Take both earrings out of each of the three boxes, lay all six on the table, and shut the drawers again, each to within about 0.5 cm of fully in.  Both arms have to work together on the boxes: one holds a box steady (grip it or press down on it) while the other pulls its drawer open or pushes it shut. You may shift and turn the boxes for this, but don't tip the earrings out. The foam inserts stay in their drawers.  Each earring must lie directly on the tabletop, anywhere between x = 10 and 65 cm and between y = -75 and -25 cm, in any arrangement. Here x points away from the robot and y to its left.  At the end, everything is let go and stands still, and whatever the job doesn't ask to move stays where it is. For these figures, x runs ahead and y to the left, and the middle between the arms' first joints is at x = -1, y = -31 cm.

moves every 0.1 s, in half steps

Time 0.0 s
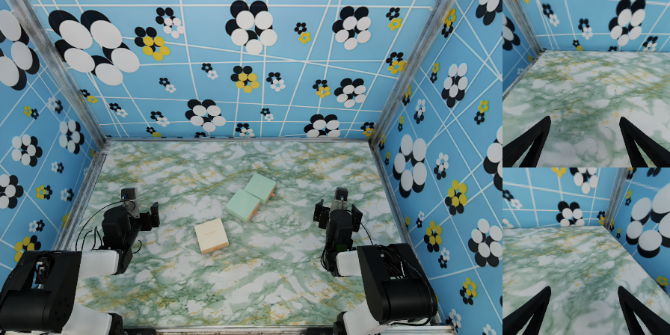C552 R572705370526533591596491475094 L411707368496542591600502504094

R471500488494496501486 L515502496493502492489
R445500476490490500486 L530502490485504484489
R422496467487486500493 L541500488480504477494
R443496472490492503500 L536488495486504482500
R448506469486496502487 L538490496486504479489
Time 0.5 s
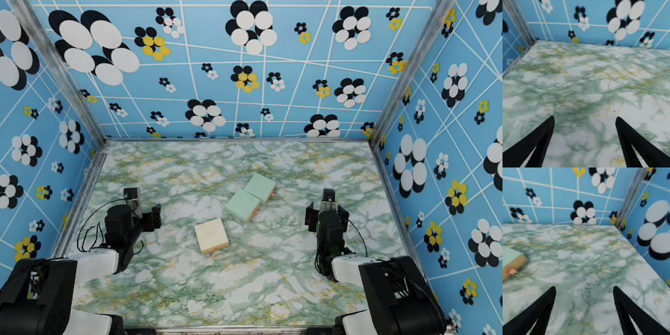C552 R562703367518536591598490484080 L415708366499549587600496503083

R446512465482496501487 L540500490480504477489
R427508460482492501493 L550498487476504472494
R450498473489496502500 L540490493484504478500
R452496477489498502486 L542490491482504477489
R448494476489498502486 L544496488479504474489
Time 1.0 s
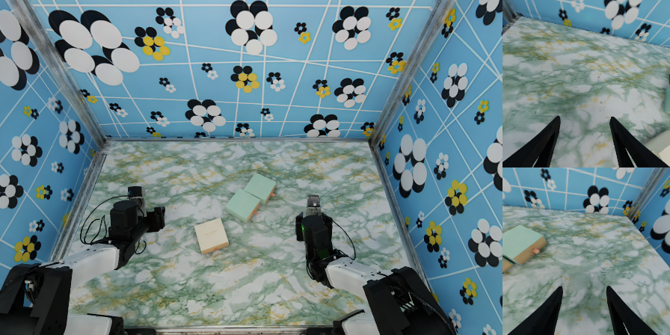C552 R549707360512547587599488493058 L422709364507560580599484503065

R424490471488492503492 L552492487477506470494
R447488480492498504500 L542488491485504476500
R451492478490500503486 L541488488482504477489
R448496473489498502487 L545490486481504476489
R427494468488494503493 L554486488479506472494
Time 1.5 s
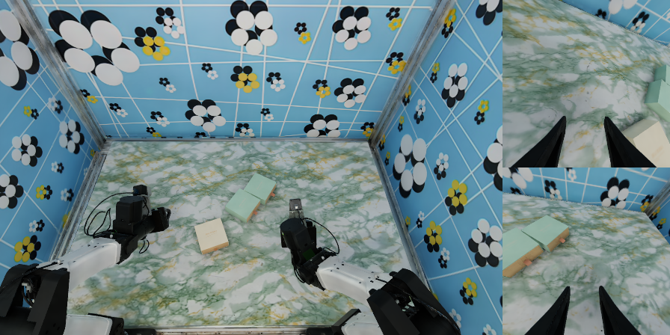C552 R535707354504554584599488503041 L429710362517568571596471504052

R448492479492498504500 L542484491485504476500
R451496478490500503493 L541488488482504477489
R449504474487498500493 L545492486481504476489
R427504468484492501500 L555490486478506473494
R447500478490496500500 L544490491482506477500
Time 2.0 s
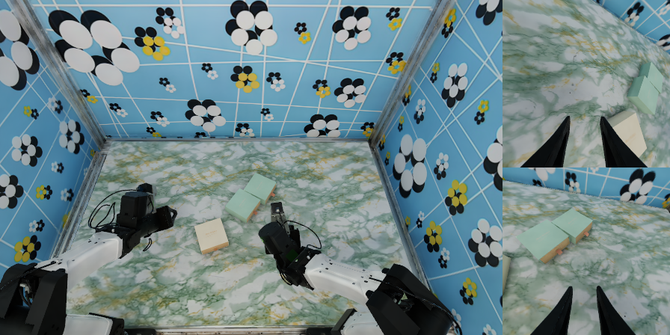C552 R523707349497560580599490511034 L435709360527571565592460506042

R450502477490498500500 L544496488480506477489
R445506474488498499500 L546500485476506475489
R427506468486494499500 L555498484473506472494
R447500478490496500500 L544496488480506477500
R450502477489498502500 L544494485480506477489
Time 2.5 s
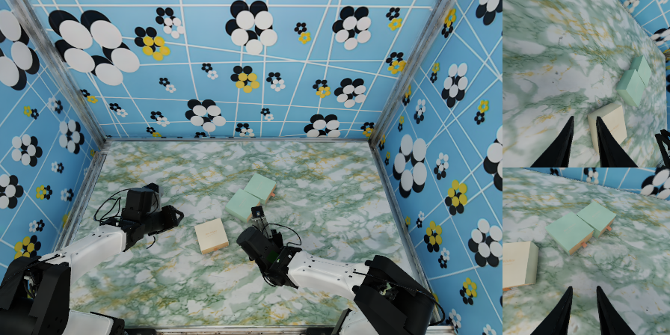C552 R509708344491566575598491519034 L443709358539575554585449510029

R443508472487496500500 L546496485476506475489
R422510464484490501500 L555494484474506471495
R442506471487492500500 L545492486480506477500
R443508472486494502500 L546492485480506477489
R438510469484492501500 L549492484478506476489
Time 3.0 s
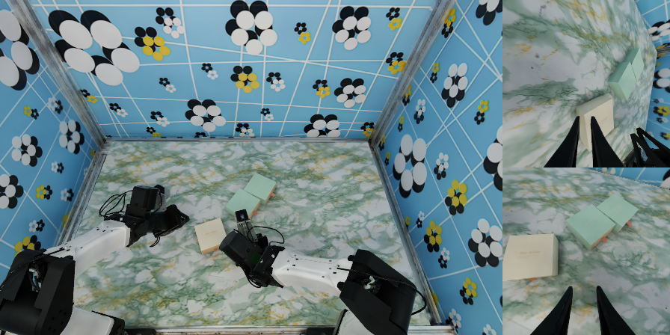C552 R497709339487571569596493526034 L450710356549575544578440515013

R424512465484490501500 L554492485476506472494
R438510469487492500500 L544492485480506477500
R450510473487494500500 L540492487481504478489
R460508477488494499500 L537490488484504481489
R460508477490494500500 L536490489484504481500
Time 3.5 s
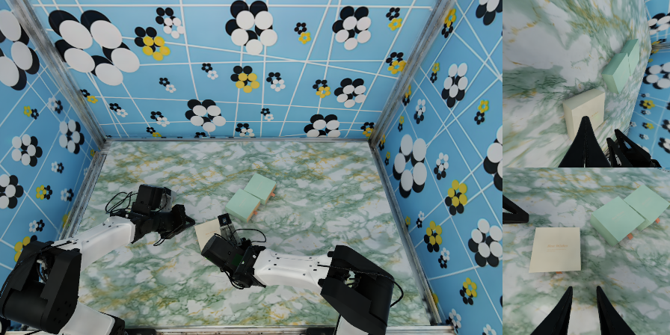C552 R486711335482576563595495532034 L456710353558573536571433521000

R461508478492494501500 L532488491486504485500
R467506480492496501500 L529488494488504486500
R472504484493498500500 L526488495490504487500
R475502486494498501500 L524490495491504488500
R476504485494498501500 L522492494490504490500
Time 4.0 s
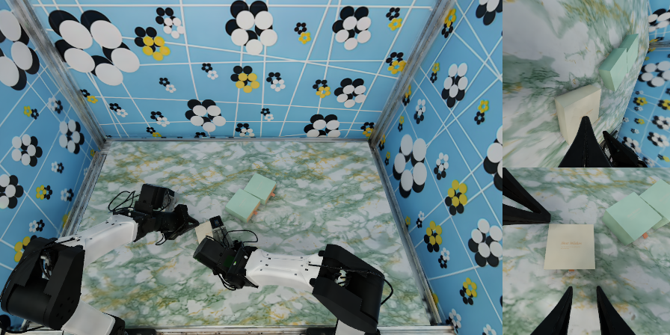C552 R481712332480578559594497535034 L459710352562572532567430525000

R478506486494498498500 L521490496493504490500
R475504486494498498500 L522490497493506490500
R480502490 L518490496494504491500
R487500490 L517490498495504494500
R493502492 L514488498496504495500
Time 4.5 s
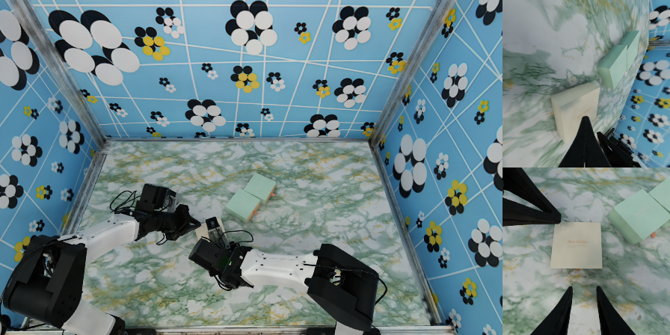C552 R479713331480579557593497536034 L460710352564571529566429526000

R493502492 L513488500498504496500
R492500494 L511490498498504496500
R492500494 L511490498498504496500
R494500495 L508492499
R497500498 L507496498
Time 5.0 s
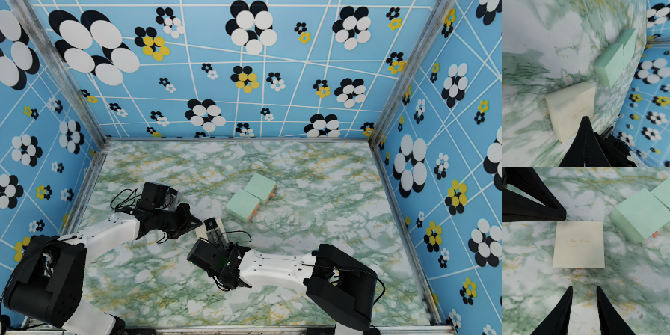C552 R478713331480580557593498536034 L462709352566570529565428525000

hold
hold
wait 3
L495518496
L492534491
R491524496 L492540491
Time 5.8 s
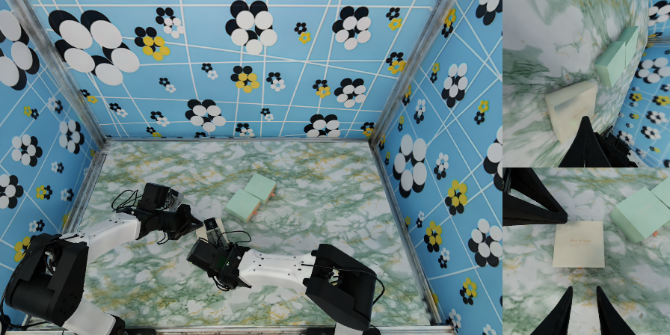C552 R478713331480580557593497536034 L462711351566570527565428526000

R484542491 L492540491
R484546491 L494524498
R487542500 L496518502
R493532512504502505500 L494518501
R497532518504502505500 L495522496
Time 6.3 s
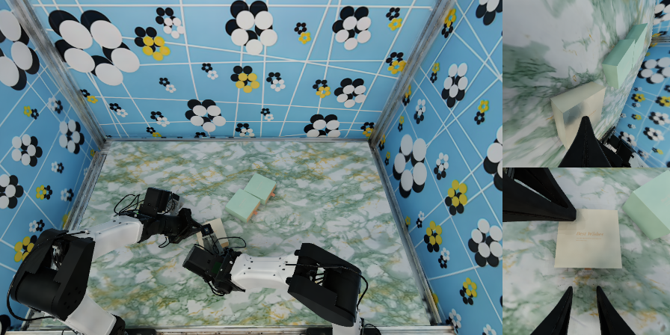C552 R474720329480580556593497537034 L462715351566570527565428526000

R504528515 L494520495
R504520518 L495518496
R504514521 L495516496
R504512525 L495518496
R502510524 L494518495
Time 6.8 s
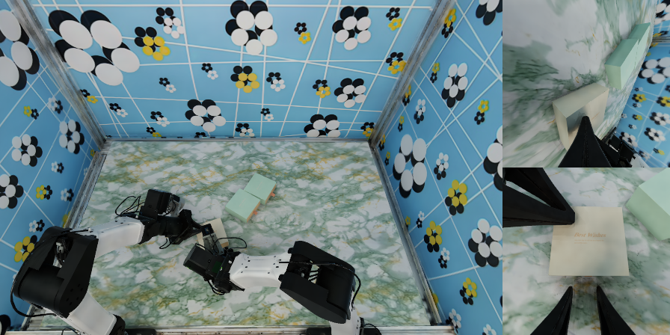C552 R474724331480580556593498536034 L462717351567569527564428525000

R498506526 L494520495
R494500525 L493522492
R494498521 L492522491
R496498515 L490522490
R497498510 L488522489
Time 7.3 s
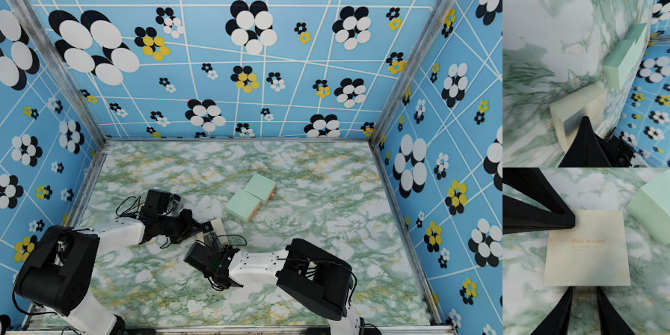C552 R473724333480580556593498536034 L463717352568568528564427524000

R500498510 L488522489
R500498510 L488522489
R500500510 L488522489496498505500
R501500508 L488522489494498505500
R501500506 L488520489492498507500
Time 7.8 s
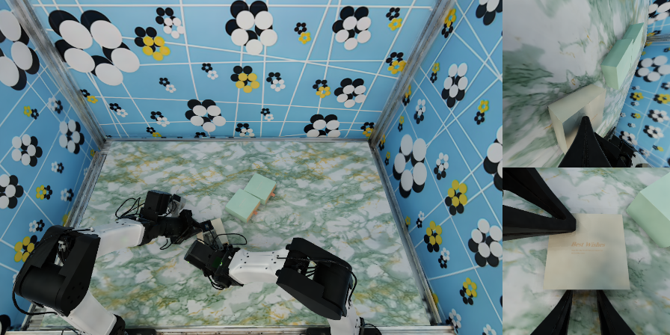C552 R473724335479580557593498537034 L463717352569566529563425522000

L488518489492498507500
L490518490494498505500
L490518490494498505500
L490518490494498505500
L490516490494498505500
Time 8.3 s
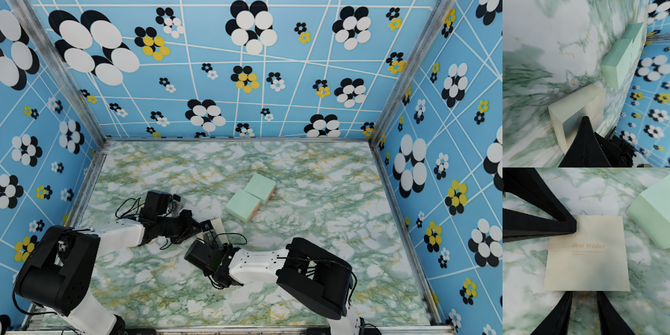C552 R473724335479579557593498537034 L463717352569566529563425521000

L490516490492498507500
L490516490491498506500
L490516490491498506500
L490516490491498506500
L490516490491498506500
L490516490491498506500
R502504501498502499473 L490516490491496506500
R502504504498502499473 L490516490491496506500
R501504506500500500487 L490516490491496506500
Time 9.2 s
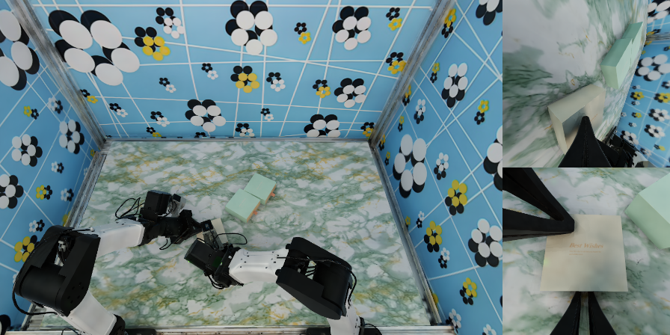C552 R473724335480579557593497537010 L463717352569566529563425520000

R498502503 L490518490491496506500
R496502502 L492516491491496506500
R498502503 L492516491491496506500
R502502494 L492516491491496506500
R506500485 L492516491491498506500
R514500468 L492516491491496506500
R519500454 L492516491491496506500
R525500446 L492516491492496504500
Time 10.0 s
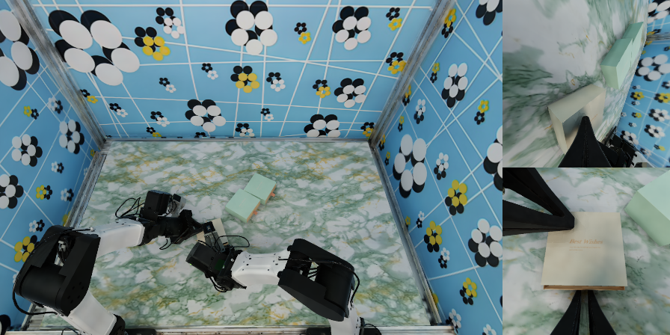C552 R474724333478578558593499537010 L463717352569566529563425521000

R524500455 L492516491492496504500
R521500458496502495500 L492516491492496504500
R520500463496502495500 L492516491492496504500
R520500460496502495500 L492516491492496504500
R521500458496500495500 L492516491492496504500
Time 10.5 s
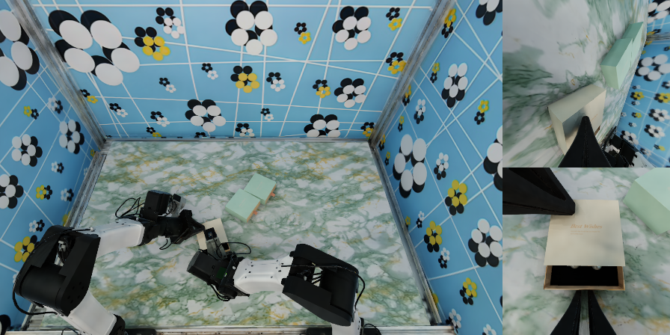C552 R476724329478578558593499536010 L463717352569566529563425521000

R522500461 L492516491492496504500
R522500461496500495500 L492516491492496504500
R522500461496500495500 L492516491492496504500
R520500467496500495500 L492516491492496504500
R519500472496500495500 L492516491492496504500
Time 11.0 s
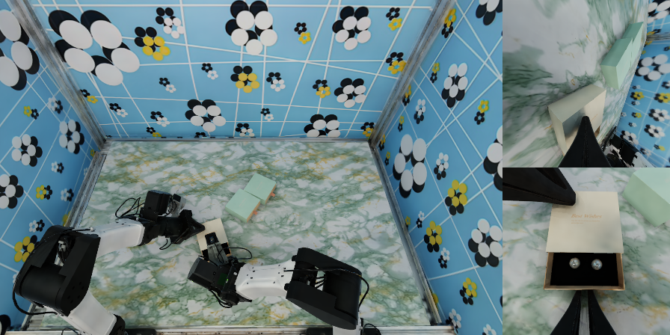C552 R477724326478578558593499536010 L463717352569566529563425521000

R515498476496500495500 L492516491492496504500
R515500476496500495500 L492516491492496504500
R514498478496500495500 L492516491492496504500
R516498479496500495500 L492516491492496504500
R513500482 L492516491492496504500
R511500488 L492516491492496504500
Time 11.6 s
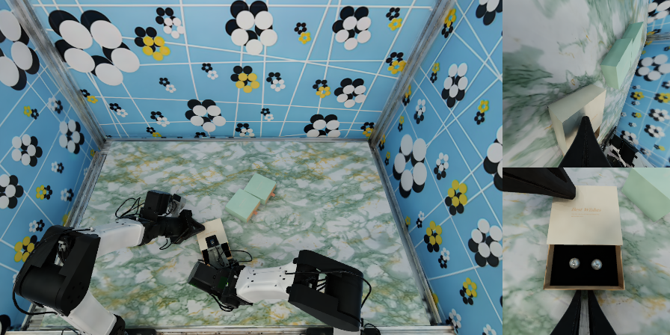C552 R478724323479579558594499535010 L463717352569566529563425521000

R509500494 L492516491492498504500
R507500498 L492516491492496504500
R504498501 L492516491492496504500
L492516491492496504500
L493516490492498504500
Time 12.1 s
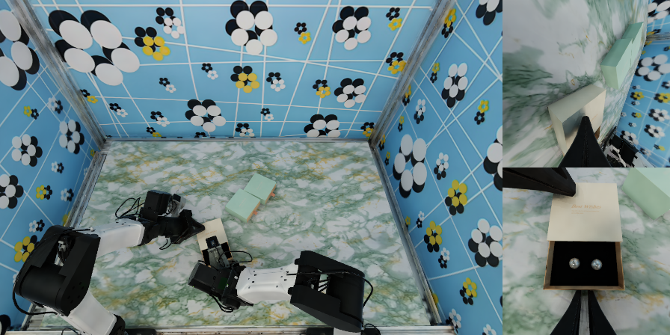C552 R478724322479579557593499536010 L463717352569566529563425521000

L493516490491498506500
L492516491491496506500
L492516491491496506500
L492516491492496504500
L492516491492496504500
L493516490492498504500
R500500503500500500519 L492516491491496506500
R500500503500498500519 L492516491492496504500
R496498502502500501513 L492516491492496504500
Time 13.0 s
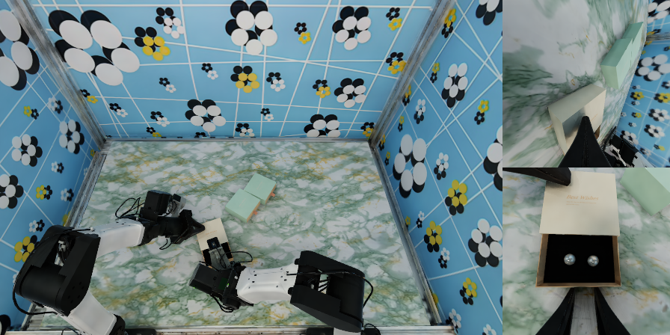C552 R480725321482581556593495536028 L463717352569566529563425521000

R486492505502500507500 L492516491492496504500
R484490505503500510500 L492516491492496504500
R484490505503500510500 L492516491492496504500
R486490502504500508500 L492516491492496504500
R491492498502500507500 L492516491492496504500
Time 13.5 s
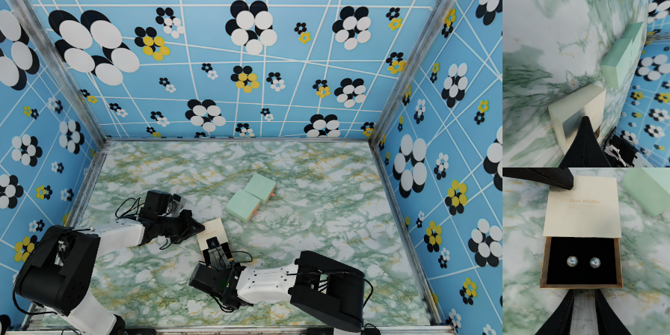C552 R479725322481580557593497537029 L463717352569566529563425521000

R500472490496502502500 L492516491492496504500
R508452483493504500500 L492516491492496504500
R513436492484504495496 L492516491492496504500
R510428503475502494500 L492516491492496504500
R510446513472502491500 L492516491492496504500
